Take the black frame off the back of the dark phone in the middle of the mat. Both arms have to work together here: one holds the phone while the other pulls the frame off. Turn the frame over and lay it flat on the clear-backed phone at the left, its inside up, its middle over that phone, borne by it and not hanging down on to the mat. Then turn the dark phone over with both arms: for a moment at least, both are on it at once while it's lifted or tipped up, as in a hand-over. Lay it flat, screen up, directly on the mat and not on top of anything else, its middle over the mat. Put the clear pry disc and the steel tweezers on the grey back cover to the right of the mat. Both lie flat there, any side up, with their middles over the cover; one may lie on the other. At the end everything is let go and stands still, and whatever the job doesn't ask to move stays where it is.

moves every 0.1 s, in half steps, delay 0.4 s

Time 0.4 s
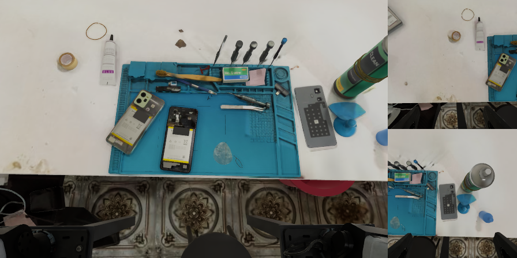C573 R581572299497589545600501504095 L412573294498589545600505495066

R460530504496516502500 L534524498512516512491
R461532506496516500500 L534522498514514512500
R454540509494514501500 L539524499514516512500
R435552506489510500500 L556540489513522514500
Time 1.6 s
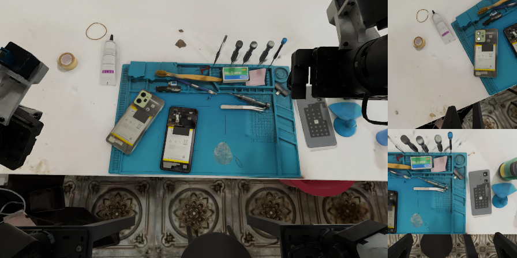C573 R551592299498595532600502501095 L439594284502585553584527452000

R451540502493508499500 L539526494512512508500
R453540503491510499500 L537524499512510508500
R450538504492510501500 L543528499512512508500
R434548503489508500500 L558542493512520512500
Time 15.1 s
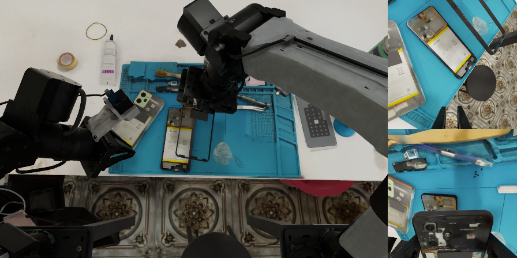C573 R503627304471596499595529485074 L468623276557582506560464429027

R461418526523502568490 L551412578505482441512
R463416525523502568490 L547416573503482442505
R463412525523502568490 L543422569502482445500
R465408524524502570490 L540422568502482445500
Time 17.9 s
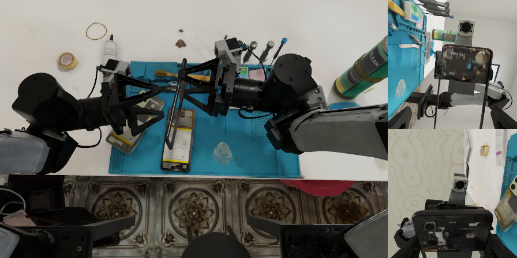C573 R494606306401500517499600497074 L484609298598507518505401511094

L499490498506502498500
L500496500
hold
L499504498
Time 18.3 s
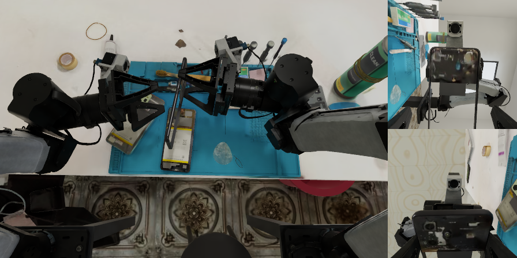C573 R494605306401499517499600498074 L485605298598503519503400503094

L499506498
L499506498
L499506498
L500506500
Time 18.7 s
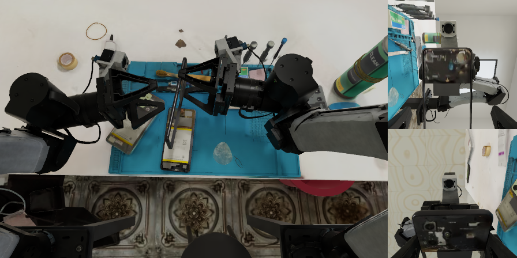C573 R494605306401499517499600498074 L485603299598501519501400500094

L500506500
L500506500
L500506500
L500506500
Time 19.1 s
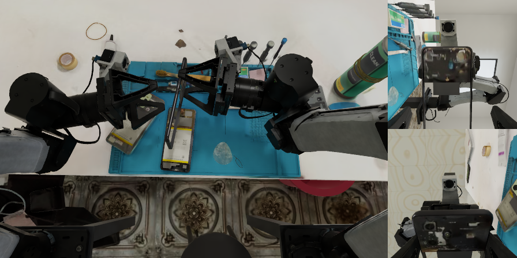C573 R494605306401499517499600498074 L485603298598501518501400500094

L500506500
L500506500
L506508498
L509510496
L519514494
L527514493
L524510494
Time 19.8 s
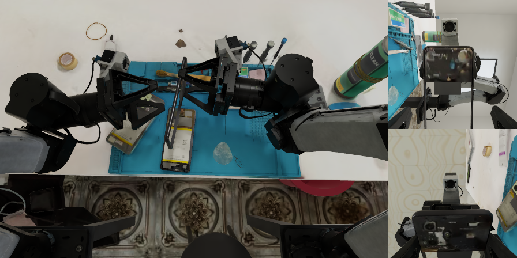C573 R494605306401499517498600499074 L485604298598502518501400501094

L520502500503494501500
L517496504504494500500
L519496503504494500500
L514496503504494500500
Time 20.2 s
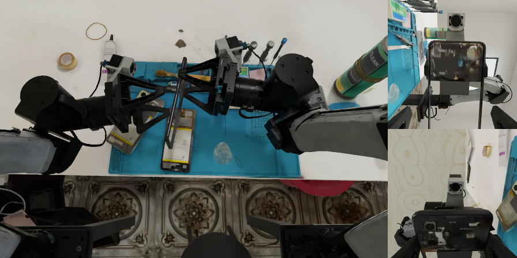C573 R494605306401499517498600498074 L487606297599503516502400503094

L513492505504494500500
L514490507504494500500
L516488506
L511486506
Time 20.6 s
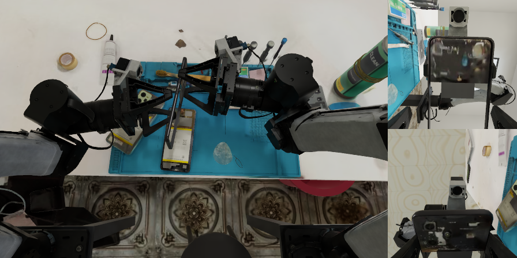C573 R494605306401499517499600498074 L491607295599503516503400503094

L507486506
L502486506504496500500
L502484504506496499500
L502484504506498499500
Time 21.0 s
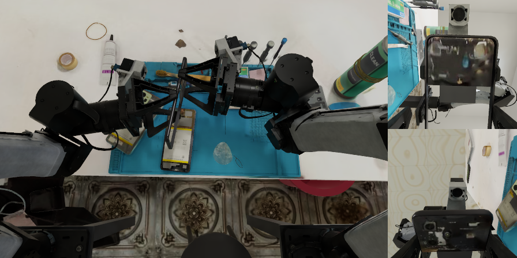C573 R494605306401499517499600498074 L493607295599503516503400503094

L502484504508498499500
L502484504508498499468
L501484502506498499468
R500496500 L500492500502498499483
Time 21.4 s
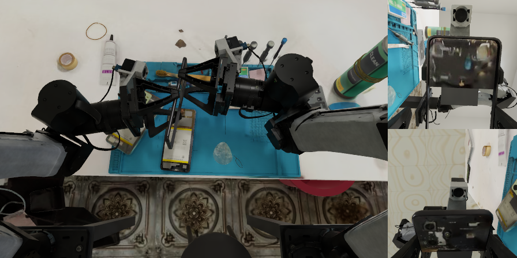C573 R494605306401499517499600498074 L494607295599504517503400505094

L500500500500498500488
L500500500500498500488
L500500500500498500488
hold
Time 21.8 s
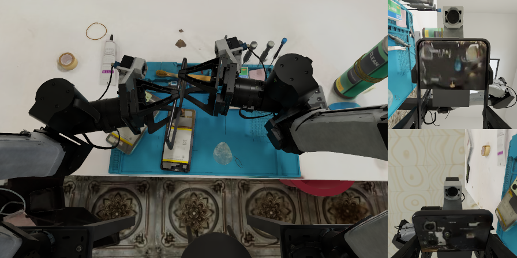C573 R494605306401499517499600498074 L494605296598503517503400502074

hold
hold
hold
R498498501500500500521
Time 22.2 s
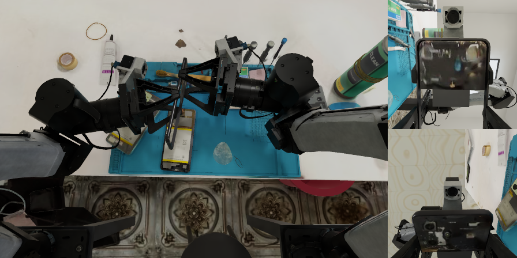C573 R495605306401499517499600498074 L494605296598503517503400502074

R498498501500500500521
R500500500500500500515
R501500502
L500502496
L500500496
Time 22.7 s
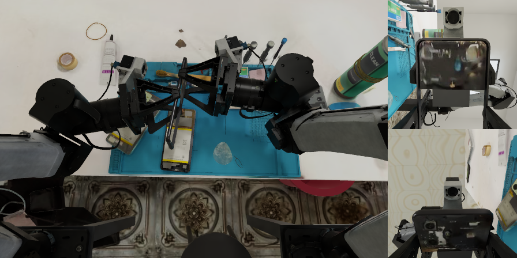C573 R495605306401499516499600498086 L494605296598503519503400501074

R514502498 L498500496
R531502495 L497500497
R559502490 L489504500501502502490
R580504483 L483504501502504506490
R586502478 L477506501504504509490
R587498474 L467512503507506521490
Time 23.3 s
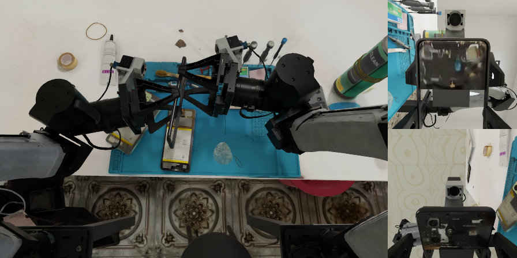C573 R495605306401499517498600499093 L494605296598503519503400502074

R585498470503492501500 L460520502509510531490
R566498471502492499500 L466522502509510531490
R541500474500490500500 L465528504510512537490
R520502476500490500500 L461538501508514544490
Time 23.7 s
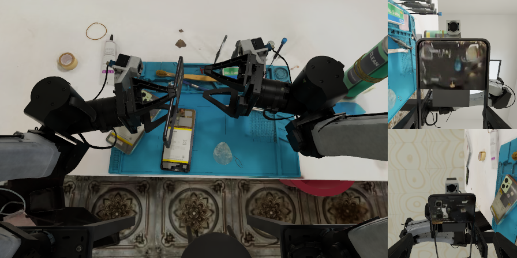C573 R506605307402499520499600498093 L492605296598504519504400501074

R511508480497492499500 L457546501510514552490
R509510485 L457550497510516554490
R506508489 L463562490509516557490
R504508489 L465572489508514560490
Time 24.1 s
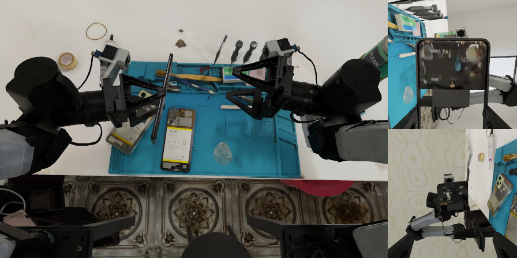C573 R518603305402498520498600499093 L486605298597518518520402492074

R503508492 L466572491508514560490
R503508492 L467570495511514561490
R504506494 L469570498511512561490
R503504497 L471572497511512561490
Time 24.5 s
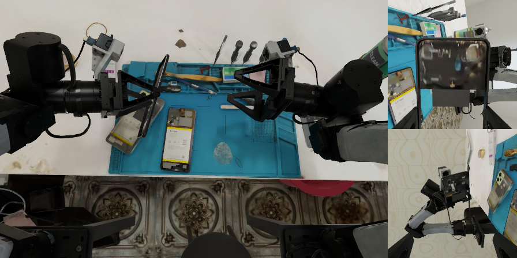C573 R519604304402498518498600499093 L481608300592537516539410482074

L470570500511512561490
L467566505513512560490
L466562508513510560490
L465562509513510560490
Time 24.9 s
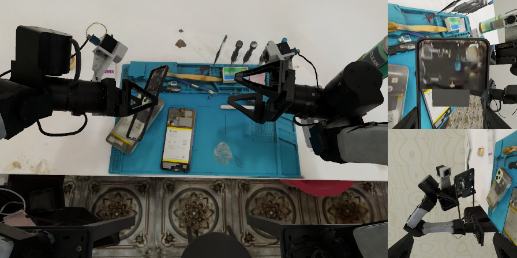C573 R519604303401498517498600498094 L477617300577561516563428471074

L465560511513510560490
L464558513513510560490
L462556514515510559490
L462554514515508559490
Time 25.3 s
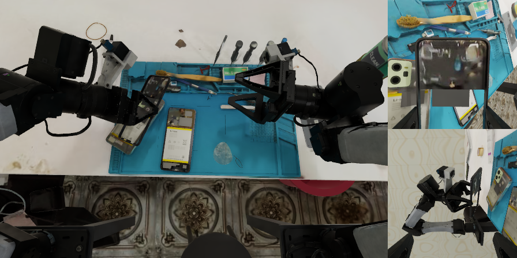C573 R519604302401498517498600498094 L473625300559579518578451461074

L468540512511506545490
L472536512507504536490
L476532510505502531490
L482534508503502527490
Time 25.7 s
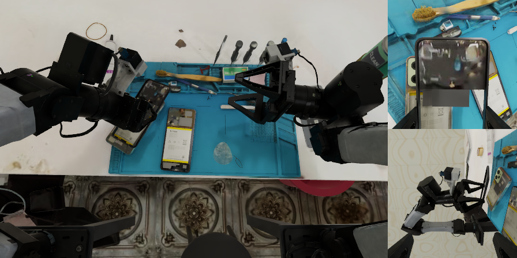C573 R519605302401499517498600498094 L470632301537590523585477453074

L487528506502502521490
L490526507502500514490
L492528506500500511490
L492534501498500510490
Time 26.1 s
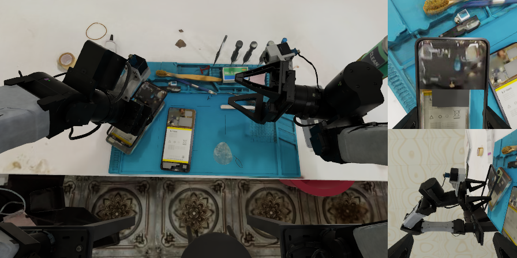C573 R519605302401499517498600498094 L467637302523593528586494450074

L491536495495500509490
L492532492493500509490
L492528492492500508490
L494524492494500507490
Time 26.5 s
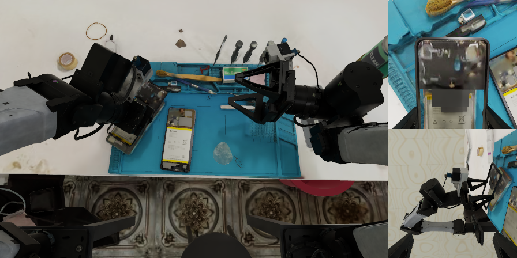C573 R519605302401499517498600498094 L467638304519593530586499449074

L493522494494500507490
L492522492494500507490
L492522491492500508490
L494518492493500505490
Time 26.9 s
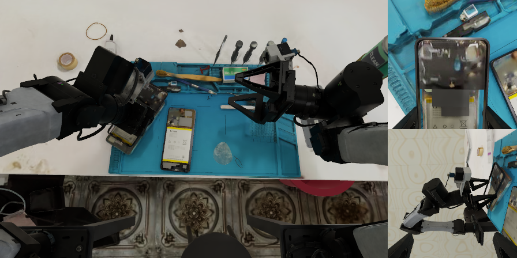C573 R519605302401499517498600498094 L466640304518594531586500449074

L495512493495500504490
L496506495
L498502494
L498502496
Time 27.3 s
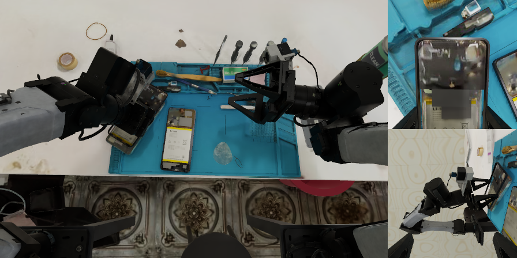C573 R519605302401499517498600498094 L466641304516594530586501449074

hold
hold
hold
hold
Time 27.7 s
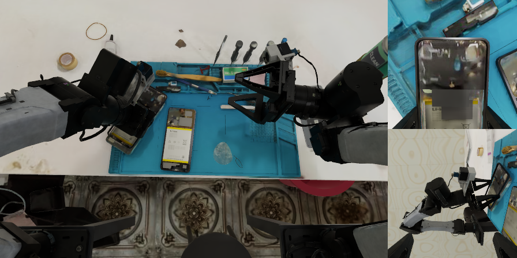C573 R519605302401499517498600498094 L466642303515595529586502449074

hold
L501498502500500500515
L501498502500500500515
L501498502502500499511
L502498504
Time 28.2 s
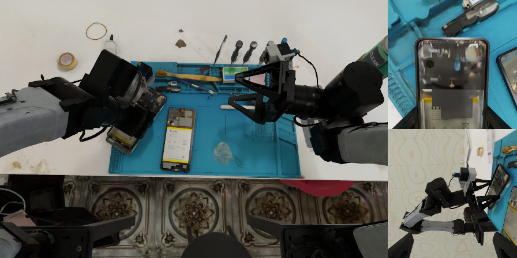C573 R519605302401499517498600498094 L465643303515595528586502449074

hold
hold
L502490504
L502484506
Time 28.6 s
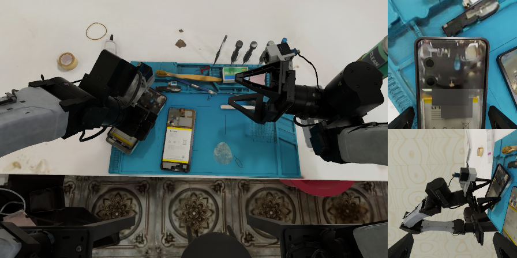C573 R519605302401499517498600498094 L465643303515595528586502449088

L505458507503500497500
L507432510
L520416500503494497500
L531410487501488497500
L546440460494476501500
L552472443486466504500
L542494445483462505500
L541506448482456508500
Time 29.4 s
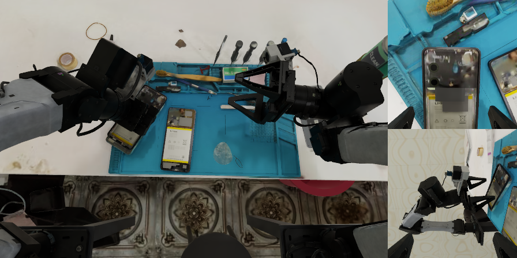C573 R519605302401499517498600498094 L468636304515595529586502449088

L537514454482456508500
L534514457483456507500
L524508464489464505500
L516506471492468506500
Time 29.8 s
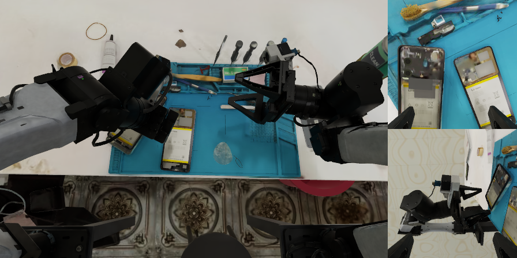C573 R519605302401499517498600498094 L479630297512596526590501456088

L512504477492472506500
L512504482493474505500
L510504483493478505500
L504502485493482505500
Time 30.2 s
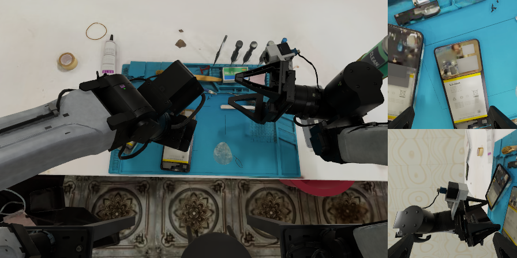C573 R519605302401499517498600498094 L486632290506598521596500471088

L504502485495484504500
L505502487496484506500
L502502488496488506500
L501502491496488506500
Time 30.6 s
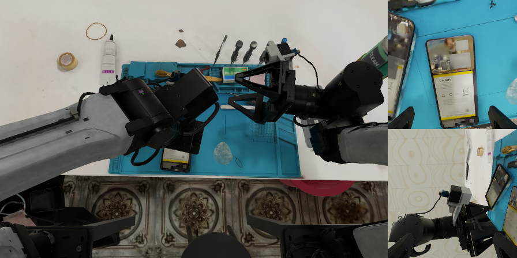C573 R519605302401499517498600498094 L490633288504598519598500479088

L498502490496490506500
L497500493498490505500
L495500493498494505500
L492500497500494504500
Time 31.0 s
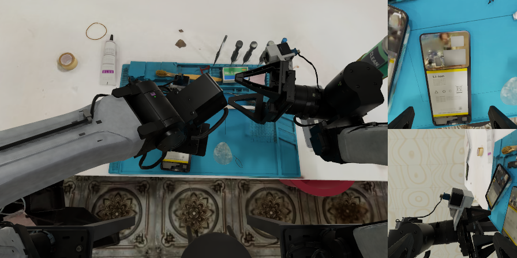C573 R519605302401499517498600498094 L492633286502598517599500484088

L490500498500494504500
L491500499500496504500
L491500499
L493500499
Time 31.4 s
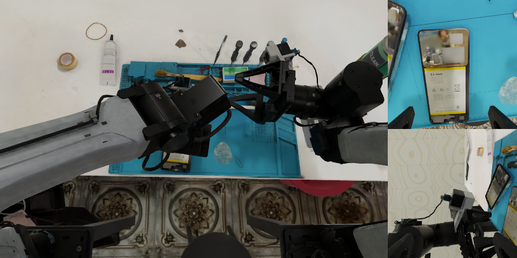C573 R519605302401499517498600498094 L493633285502599516599501486088

L495500498
hold
hold
hold
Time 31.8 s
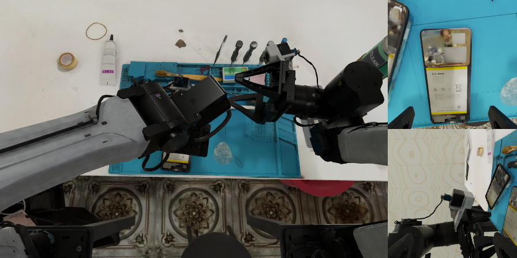C573 R519605302401499517498600498094 L492633285500599516599502487088

hold
hold
L502506499
L502514499499498498500
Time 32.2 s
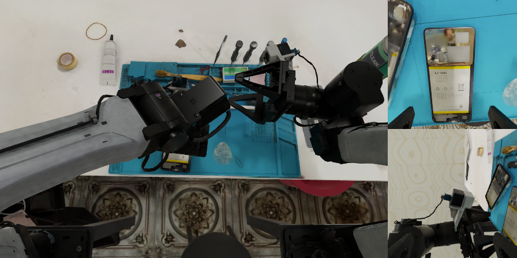C573 R519605302401499517498600498094 L491633285499599516599503488088

L502530499501496497500
L502544499500496496500
L500554496
L498554496
L498546496
L498540496499498498500
L495534493
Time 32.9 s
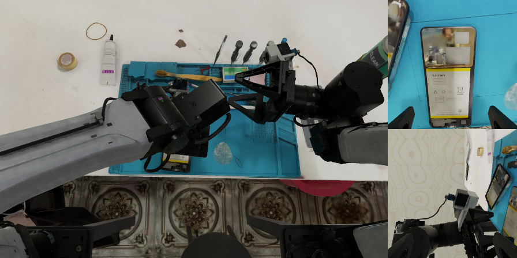C573 R519605302401499517498600498094 L492636285499599516599503489088

L492530491499500503500
L490522491
L492516492
L491514495
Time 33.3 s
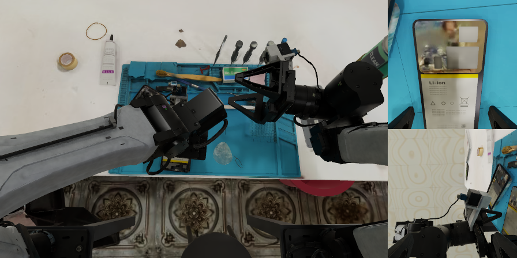C573 R519605302401499517498600498094 L491643285499599516599503490088

L491512495
L491512493
L491512493
L491510495
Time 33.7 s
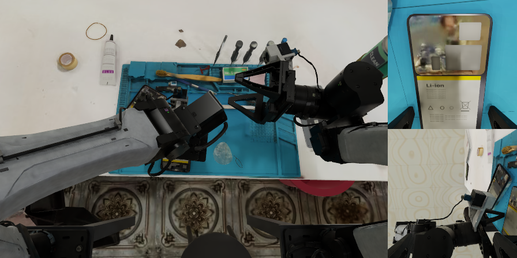C573 R519605302401499517498600498094 L491644284499599516599503490088

L494508496
L493508494
L493508494
L493508494498500501468
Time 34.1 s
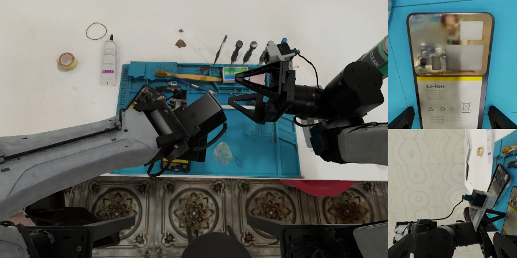C573 R519605302401499517498600498094 L491645284499599516599503490088

L493508494498500501468
L492508497496498502483
L491508495496500502489
L491508495496500502489
L493508494496500502489
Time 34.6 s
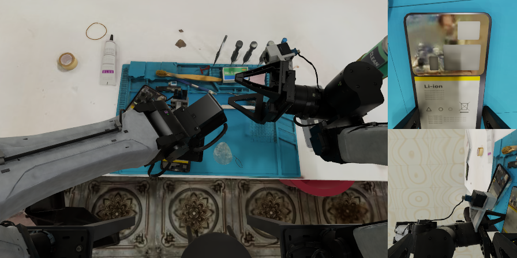C573 R519605302401499517498600498094 L491645284499599517599503490071

L493498494
L493488494
L496460495
L498432496497500499490
L502410499494500487490
L511394504497500473490
L526392515497502453490
L537400521499502442490
L540420517497504438490
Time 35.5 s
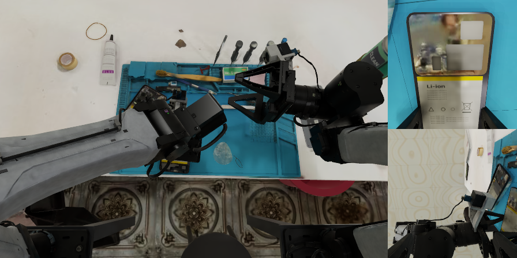C573 R519605302401499517498600498094 L490644283496599515599505490068

L545434513496508434490
L553432516499508431490
L560424522501508428490
L566412526506510423490
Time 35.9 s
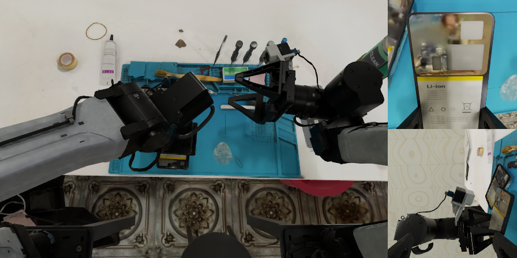C573 R519605302401499517498600498094 L490634284509599512599492492068

L567406530507510421490
L567404530508510418490
L567400530508510418490
L567396528508510418490
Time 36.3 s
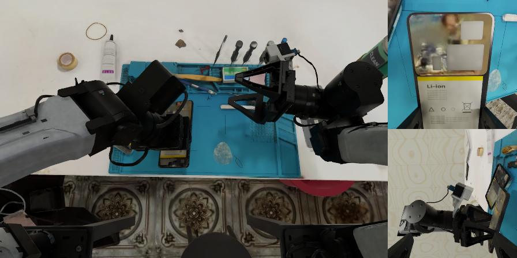C573 R519605302401499517498600498094 L491632285534594506594466497068

L567388528510510417490
L565382529511508415490
L563378530513508414490
L561374530515510413490
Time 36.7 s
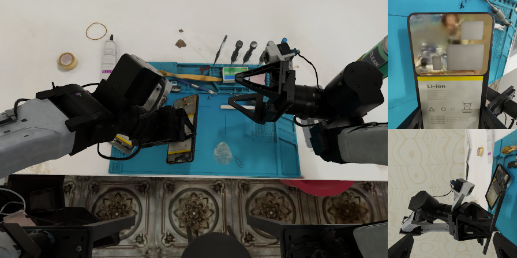C573 R519605302401499517498600498094 L495629287558581503581442500068

L559372531516510415490
L555376531516510415490
L549382527515510418490
L543382523516512421490
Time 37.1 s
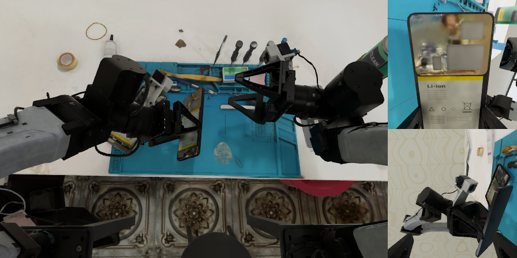C573 R519605302401499517498600498094 L499625289579562502561421505068

L537376521520512424490
L529378516524512435490
L518386507527510447490
L509398501528510459490
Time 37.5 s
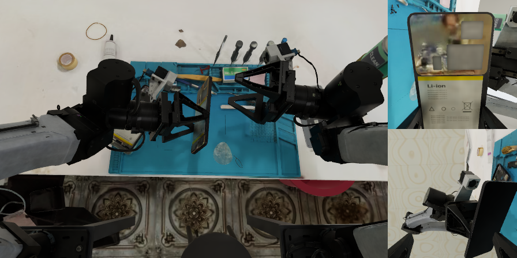C573 R519605302401499517498600498094 L504620292592539503538408510068

L506414498529510470490
L504428498525510478490
L503440497523508482490
L502446499521508484490
